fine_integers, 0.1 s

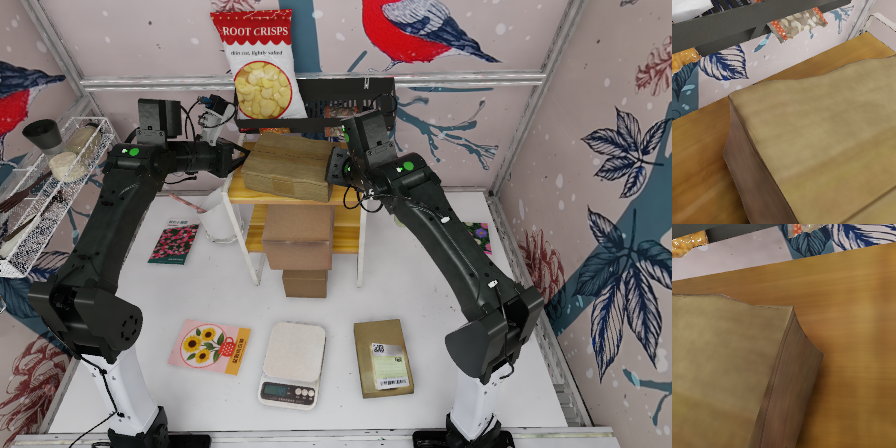R 451 -68 380, 78 30 -55, 9 -92 -37, 0. L 492 132 381, 58 -69 -44, -67 -71 22, 0. Camera -128 -56 876, 65 0 -76, -1 -100 -1
45101,-6780,37998,-24709,1149,-12211,0,49172,13160,38119,21614,-6944,12052,0

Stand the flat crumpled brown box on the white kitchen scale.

41871,-4909,39947,-24159,730,-11821,0,45263,11968,39614,21100,-7436,11365,0
